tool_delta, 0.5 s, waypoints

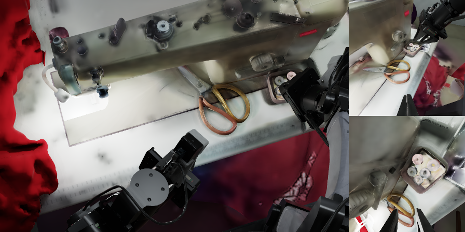R 229 901 321, -29 83 47, 60 54 -59, 26. L 38 826 183, 62 42 66, 73 0 -69, 0. Camera 989, 0 96 29, 100 0 0

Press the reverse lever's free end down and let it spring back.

R497477478526519449499 L500500500
